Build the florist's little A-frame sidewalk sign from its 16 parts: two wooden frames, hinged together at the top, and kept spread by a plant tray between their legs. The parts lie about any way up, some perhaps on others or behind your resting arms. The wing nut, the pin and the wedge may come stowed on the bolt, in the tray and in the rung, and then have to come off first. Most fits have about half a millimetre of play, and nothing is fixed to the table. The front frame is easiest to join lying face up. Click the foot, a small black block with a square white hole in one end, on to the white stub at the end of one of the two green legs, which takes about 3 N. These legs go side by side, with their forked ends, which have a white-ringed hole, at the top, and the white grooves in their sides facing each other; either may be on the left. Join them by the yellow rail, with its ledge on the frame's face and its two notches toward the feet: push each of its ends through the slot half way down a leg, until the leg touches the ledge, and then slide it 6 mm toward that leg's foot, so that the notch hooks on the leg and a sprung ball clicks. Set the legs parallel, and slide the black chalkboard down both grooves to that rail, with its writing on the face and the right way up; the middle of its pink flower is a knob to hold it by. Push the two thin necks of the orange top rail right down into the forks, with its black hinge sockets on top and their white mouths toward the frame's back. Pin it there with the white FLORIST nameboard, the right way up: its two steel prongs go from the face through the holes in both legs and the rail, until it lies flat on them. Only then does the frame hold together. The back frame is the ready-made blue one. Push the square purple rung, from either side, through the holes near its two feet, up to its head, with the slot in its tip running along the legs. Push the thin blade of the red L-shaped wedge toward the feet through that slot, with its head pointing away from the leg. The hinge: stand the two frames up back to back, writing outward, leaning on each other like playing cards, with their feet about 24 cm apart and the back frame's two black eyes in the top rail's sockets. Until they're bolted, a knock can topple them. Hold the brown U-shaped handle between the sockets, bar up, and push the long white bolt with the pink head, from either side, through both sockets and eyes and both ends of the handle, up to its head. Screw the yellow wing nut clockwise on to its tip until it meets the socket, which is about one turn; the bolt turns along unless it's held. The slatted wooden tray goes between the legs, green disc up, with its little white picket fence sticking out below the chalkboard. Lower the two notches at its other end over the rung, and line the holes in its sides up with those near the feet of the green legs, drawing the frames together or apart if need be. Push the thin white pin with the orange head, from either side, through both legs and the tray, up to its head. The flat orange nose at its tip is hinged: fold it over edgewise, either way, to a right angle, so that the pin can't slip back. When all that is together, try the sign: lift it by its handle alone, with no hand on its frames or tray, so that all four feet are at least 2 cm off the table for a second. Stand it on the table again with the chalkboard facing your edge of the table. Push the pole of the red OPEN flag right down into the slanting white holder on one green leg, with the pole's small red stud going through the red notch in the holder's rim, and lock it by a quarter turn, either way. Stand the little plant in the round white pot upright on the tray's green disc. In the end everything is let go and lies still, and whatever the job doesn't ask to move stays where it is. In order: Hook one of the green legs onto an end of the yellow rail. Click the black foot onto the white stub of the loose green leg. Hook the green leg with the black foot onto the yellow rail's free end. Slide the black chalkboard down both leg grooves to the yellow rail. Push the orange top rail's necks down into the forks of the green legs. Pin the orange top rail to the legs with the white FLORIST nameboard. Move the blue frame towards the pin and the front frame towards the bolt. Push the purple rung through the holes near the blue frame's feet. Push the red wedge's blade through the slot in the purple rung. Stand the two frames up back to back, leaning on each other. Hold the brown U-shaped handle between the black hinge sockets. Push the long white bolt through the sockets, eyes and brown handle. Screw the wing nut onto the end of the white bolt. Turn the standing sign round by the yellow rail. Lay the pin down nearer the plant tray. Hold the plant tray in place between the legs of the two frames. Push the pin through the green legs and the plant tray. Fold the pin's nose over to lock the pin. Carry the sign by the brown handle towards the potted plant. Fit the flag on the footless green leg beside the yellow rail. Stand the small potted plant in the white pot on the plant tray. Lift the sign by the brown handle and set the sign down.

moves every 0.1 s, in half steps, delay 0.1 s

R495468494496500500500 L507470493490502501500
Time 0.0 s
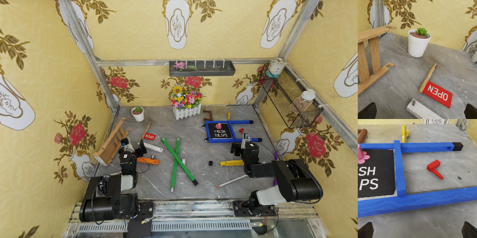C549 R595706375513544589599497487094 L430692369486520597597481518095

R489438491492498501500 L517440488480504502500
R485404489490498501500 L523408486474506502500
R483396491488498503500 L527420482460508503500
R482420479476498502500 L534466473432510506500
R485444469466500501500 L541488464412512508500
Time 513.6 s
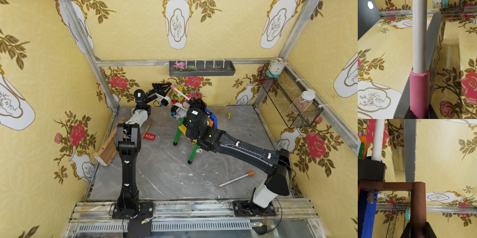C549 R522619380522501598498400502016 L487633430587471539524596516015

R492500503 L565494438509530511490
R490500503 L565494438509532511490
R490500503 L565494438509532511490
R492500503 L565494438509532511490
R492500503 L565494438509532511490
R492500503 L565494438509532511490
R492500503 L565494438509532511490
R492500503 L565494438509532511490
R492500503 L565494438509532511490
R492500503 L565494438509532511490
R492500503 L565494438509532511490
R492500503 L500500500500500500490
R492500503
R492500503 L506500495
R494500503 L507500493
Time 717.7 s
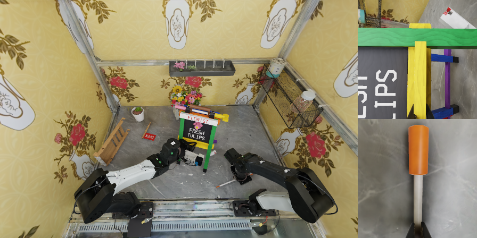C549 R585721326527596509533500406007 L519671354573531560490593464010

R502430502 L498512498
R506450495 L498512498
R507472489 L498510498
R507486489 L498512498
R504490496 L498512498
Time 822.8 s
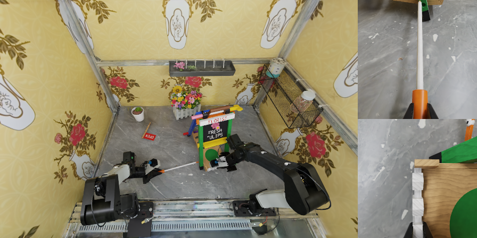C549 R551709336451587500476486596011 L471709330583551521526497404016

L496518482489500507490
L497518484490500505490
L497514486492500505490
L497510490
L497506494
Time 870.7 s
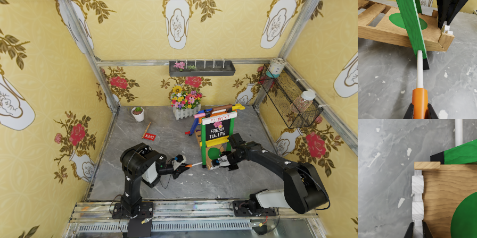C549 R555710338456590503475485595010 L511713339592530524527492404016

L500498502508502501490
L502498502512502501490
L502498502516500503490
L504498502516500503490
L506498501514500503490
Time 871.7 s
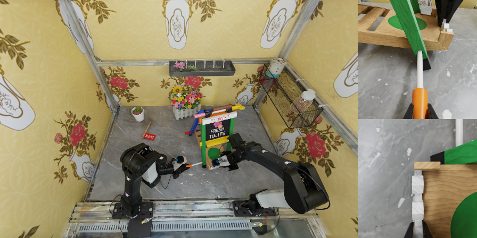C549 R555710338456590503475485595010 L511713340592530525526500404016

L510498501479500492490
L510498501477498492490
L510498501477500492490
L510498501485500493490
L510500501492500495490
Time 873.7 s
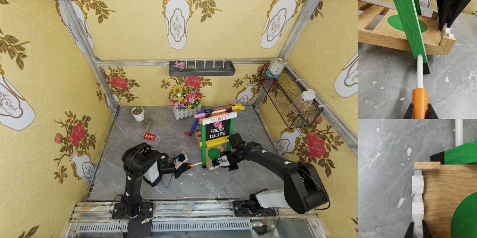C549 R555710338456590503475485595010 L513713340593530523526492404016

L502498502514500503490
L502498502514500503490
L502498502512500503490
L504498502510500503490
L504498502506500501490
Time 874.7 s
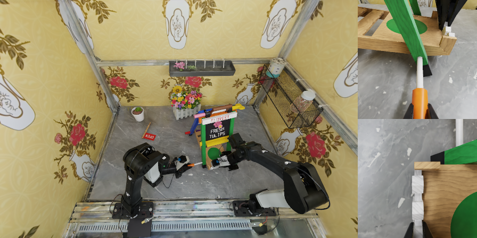C549 R555710338456590503475485595010 L515713341592530525527501404016

L508498501479500494490
L508500501477500494490
L508500499477500494490
L508498499479500494490
L508498499482500496490
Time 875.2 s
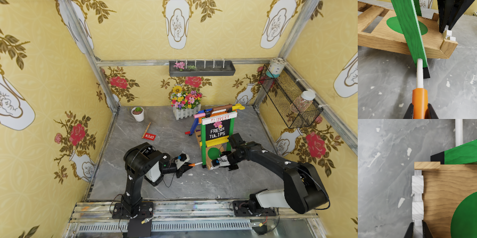C549 R555710338456590503475485595010 L516713341593529523527491404016

L506500501486500497490
L506500501490502497490
L506500503494502499490
L508500503500502500490
L508500503504500502490
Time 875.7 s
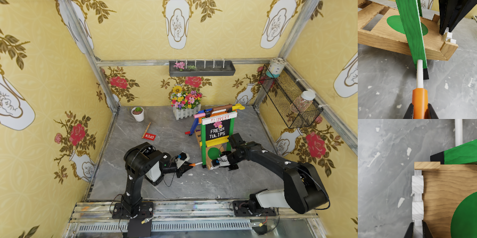C549 R555710339456590503475484595010 L516713341593529522527486405016

L508500505508500503490
L508500505514500505490
L508500505512500503490
L506500503508500503490
L506500503
L506500503
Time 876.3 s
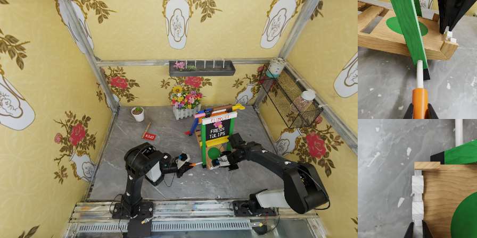C549 R555710339456590503475484595010 L516713341593529523527491404016

L506500503
L506500503
L506500501
L506500503
L506500503
L506500501
L506500503
L506500501
L506500501
L506500503508500503490
L506500503516500505490
L506500503521500506490
L506500503521500506490
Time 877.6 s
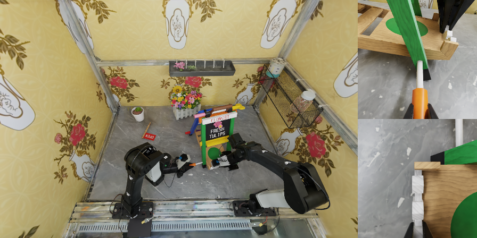C549 R555710339456590503475484595010 L517713341592529524527495404016

L506500503514500505490
L506500503510500503490
L506500501500500500490
L508500501494500499490
L508500501486500495490
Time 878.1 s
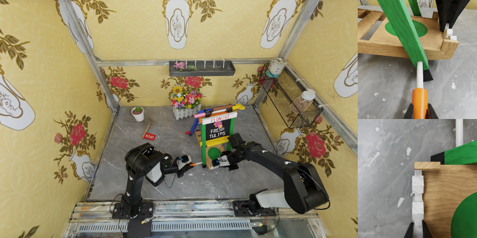C549 R555710339456590503475484595010 L517713342592530526527503404016

L510500501477500494490
L512500501471500492490
L512500503467500491490
L512500503469502493490
L512500503471502492490
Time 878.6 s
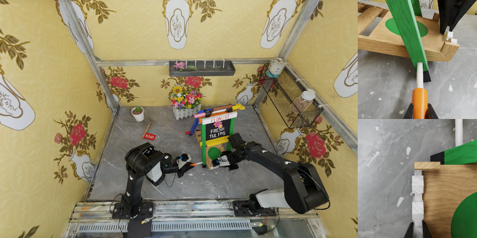C549 R555710339456590503474484595010 L518713342593529524527493404016

L512500503477502494490
L512500503484502495490
L512500503494500499490
L512500503502500502490
L512500505510500503490
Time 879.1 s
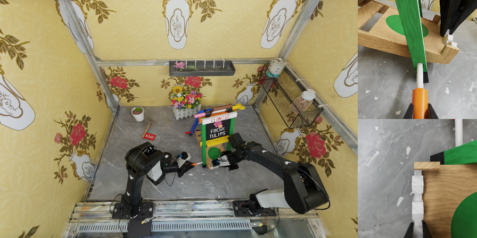C549 R555710339456590503474484595010 L518713342593529522527485405016

L512500505519500506490
L512500505516500505490
L512500505510500503490
L510500503506500503490
L510500503
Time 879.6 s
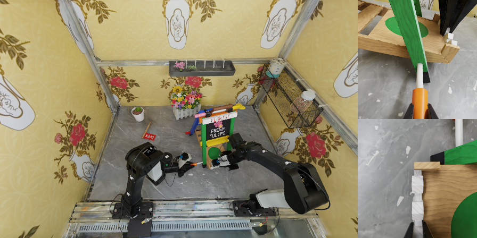C549 R555710339456590504475484595010 L518713342593529523527491404016

L510500503
L510500503
L510500501
L510500501
L510500501
L510500501
L510500501
L510500501
L510500501
L508500501
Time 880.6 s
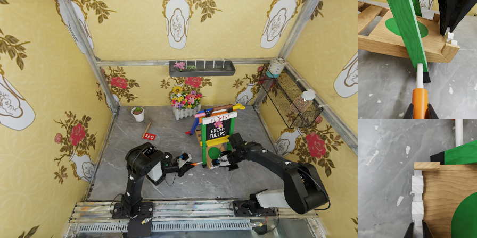C549 R555710339456590504475484595010 L518713342593529524527493404016

R498502498498498504500 L506500501
L506500501
R498502498499498506500 L504498500498500504490
R498502498499498506500 L504498500
R498504498499496506500
R498502498498496504500
R498502498
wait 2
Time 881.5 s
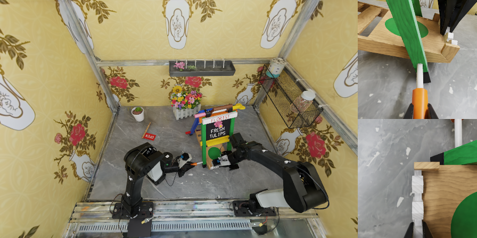C549 R555710339454589502475484595010 L518713342592530524527493404016

hold
hold
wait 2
L498500498506500501490
L500500500512500503490
R500502500500500502500 L500502500516500505490
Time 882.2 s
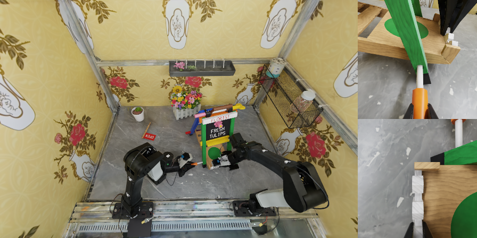C549 R555710339454589502474484595010 L519713342592531524527494404016

L500500500518500504490
L500500500516500505490
L500502500514500505490
L502502500510500503490
L502502500506500501490
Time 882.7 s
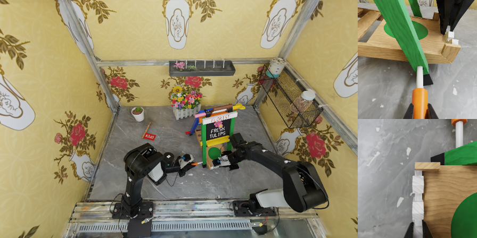C549 R555710339454589502474484595010 L520713343591531526527502404016

L502502500500500500490
L504502500496500498490
L504502500490500497490
L506502499484500495490
L506502499479500494490
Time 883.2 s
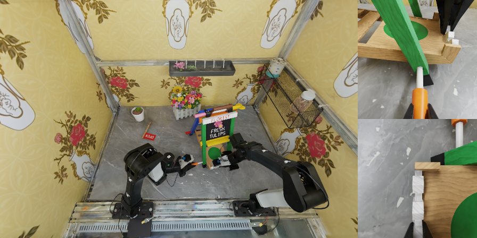C549 R555710339454589502474484595010 L520713343591531526527502404016

L508502501475502492490
L508502501475502492490
L506502501473502492490
L506502501477500492490
L506502501479500494490
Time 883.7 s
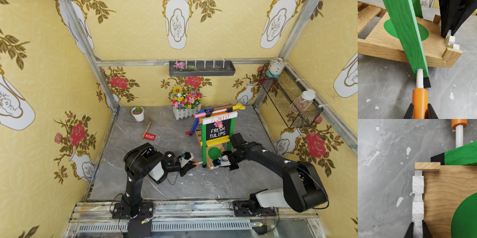C549 R555710339454589503474483595010 L521713343592532524528492404015

L506502501483500493490
L508502503488500495490
L508502503492502497490
L508502503498502498490
L508502503504502500490
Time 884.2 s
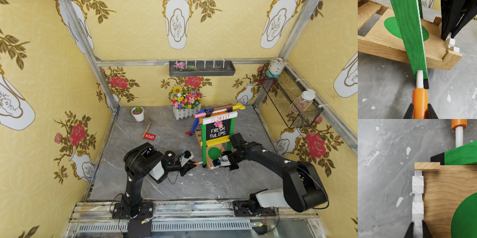C549 R555710339453588503474483595010 L521713343592532522528484405015

L506502503508500499490
L508502503514502501490
L508502503518502502490
L508502503516500503490
L506502501512500501490
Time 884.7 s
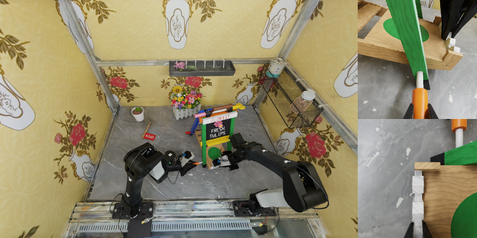C549 R555710339453588503474484595010 L522713343592532522527488404016

L506502501508500499490
L506502501
L504502500
L504502500
L504502500
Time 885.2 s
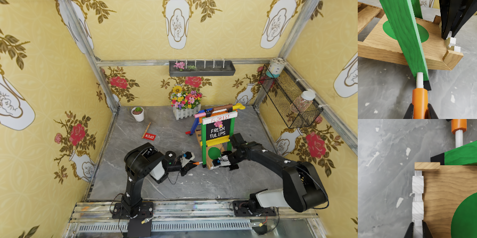C549 R555710339453588503474484595010 L522713343592532523527492404016

L504502500
L504502500
L504502500
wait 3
L504502502510500501490
R500500500498498500500 L504502502516500503490
R500498500 L504502502520500504490
L504502502522500504490
L504502502518500504490
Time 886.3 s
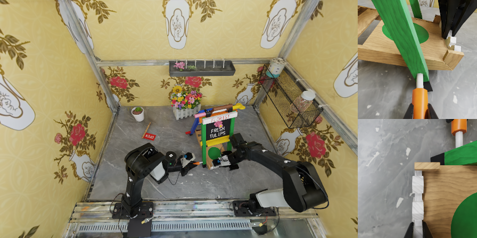C549 R555710339453588502474484595010 L522713343591532525527498404016

L504502502514500503490
L504502502506500499490
L504502500500502498490
L506502499492502497490
L506502499485502493490
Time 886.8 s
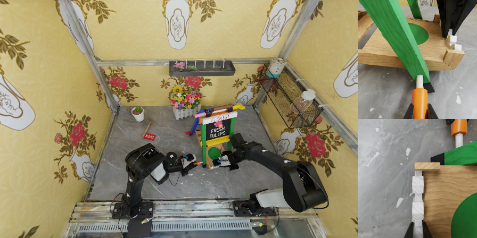C549 R555710339453588502474484595010 L523713343591532527527503404016

L508502501477502492490
L508502501473500490490
L508502501471500490490
L508502501471500490490
L508502503473502492490
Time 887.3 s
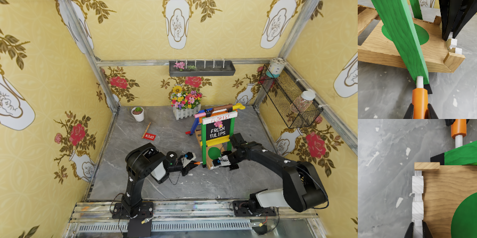C549 R555710339453588503474483595010 L523713343592532524528493404015

L508502503477502492490
L508502503483502493490
L508502501492502497490
L508502503500502498490
L508502503506502499490
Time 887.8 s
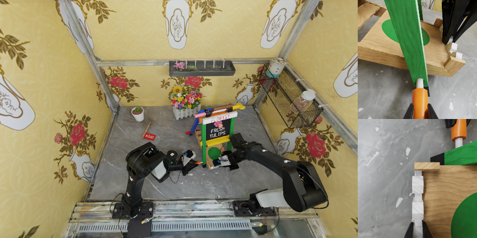C549 R555710339453588503474483595010 L524713344592532522528484405015

L508502503512502503490
L506502503520502504490
L506502501518502502490
L506502501512500503490
L506502501508500501490
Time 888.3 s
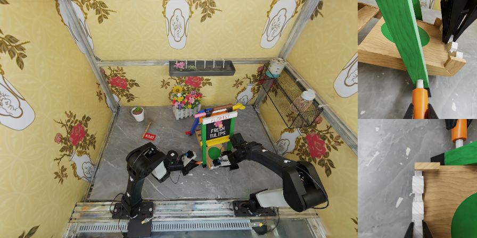C549 R555710339453588502474483595010 L525713344592532523527490404016

L504502500
L504502500
hold
hold
hold
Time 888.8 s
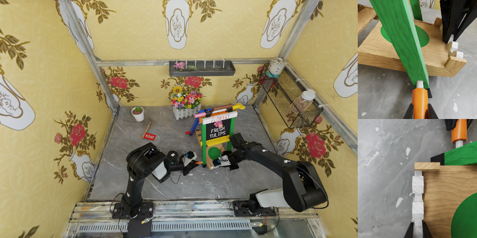C549 R555710339453588502474483595010 L525713344592532524528492404016

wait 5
L504502500508502501490
L504502502514502503490
L504502502518502504490
L506502501518502504490
L506502501514500503490
L506502501512500503490
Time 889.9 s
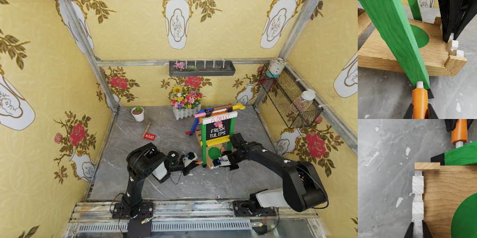C549 R555710339453588502474483595010 L525713344591532525527498404016

L506502501506500501490
L508502501500500498490
L508502501492502497490
L508502501488502495490
L510502501481502494490
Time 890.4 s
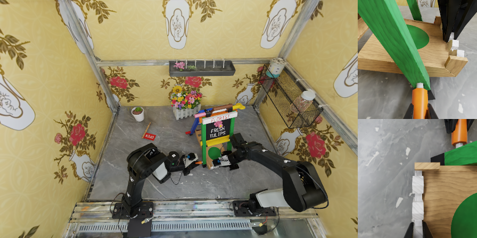C549 R555710339453588502474483595010 L526713344591532527527502404016

L510502501477502492490
L512502503473500492490
L512502501473500492490
L510504501477502492490
L508504501479502492490
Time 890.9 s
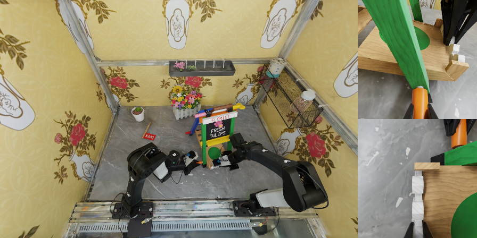C549 R555710339453588502474483595010 L527713344592532524528491404015

L508504503486502495490
L508502501492502497490
L508504503498502498490
L508504503504502500490
L508502503510502501490
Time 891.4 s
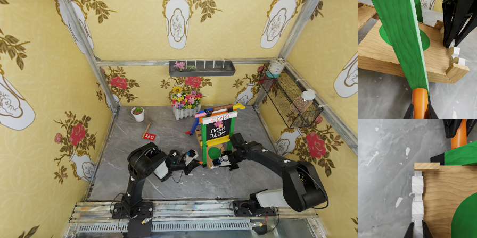C549 R555710339453588502474483595010 L527713345592532522528486405015

L510502503514502503490
L508502501514502503490
L508502501512502503490
L508502501508500501490
L508504501506500501490
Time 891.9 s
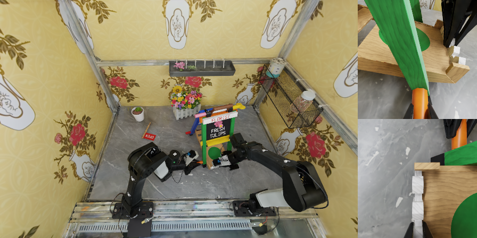C549 R555710339453588502474483595010 L527713345592532523527490404016

L508504501506500501490
L508504501
L508504501
L508502501
L508502501
L508502501
L508504501
L508502501
L508502501
R500498498500498500514 L506504499
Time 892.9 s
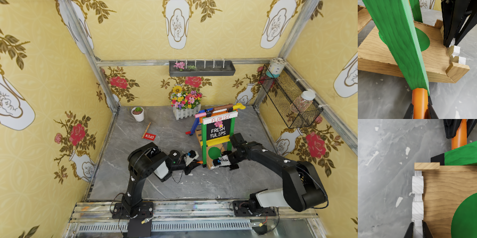C549 R555710339453588502474483595010 L528713345592532523527491404016

L504504498
R504498498500498498494 L504504496
R512502499501500494486 L499504494
R514502499503500492493 L501504492
R516502497501500492500 L499504492
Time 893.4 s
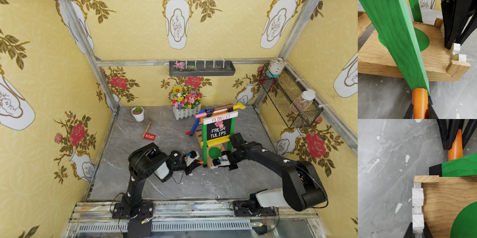C549 R553709339449586501474483595011 L528713345592532525528493404016

R516500497501500492500 L499504492
R516498497501500492500 L499504492
R516498497501500492500 L499504492
R514496497501500492500 L499504492
R514494499501500492500 L499504492
R514492499501500492500 L499504492
R514492499501500492504 L499504492
R514490499501500492500 L499504494
R514490501501500492505 L497504494
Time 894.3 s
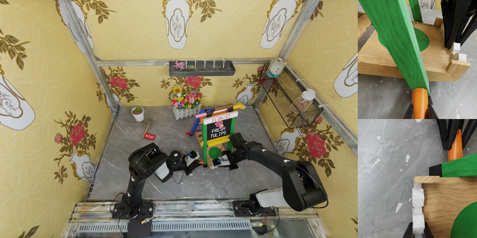C549 R553709339449586501474484595013 L529713345591532525529493404016

R514490501503500492500 L498504496
R514490503503500492500 L498504496
R512488505503500492500 L498504496
R512488505505500492505 L498504496
R513488507505500492505 L498504496
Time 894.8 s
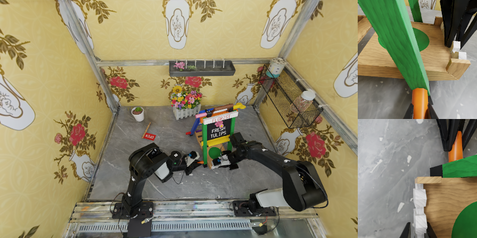C549 R553709338450586500474485595018 L529713345592531525529494404016

R513490507505500494505 L498504496
R513488509505502494500 L498504496
R513490509507500493500 L498504496
R513490509507500493500 L498502496
R513490509507500493500 L498502496
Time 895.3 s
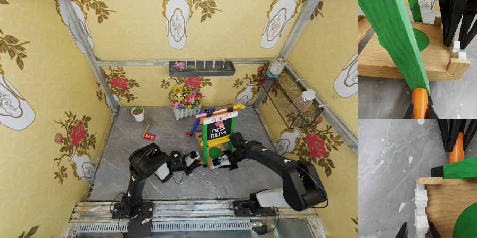C549 R553708338450586499473486595023 L529713345592531525528494404016

R513490511507502493500 L498504496
R513490509507502493500 L498504496
R513494509505502494500 L500502496
R510498505503500494500 L499502494
R506502503 L499504494
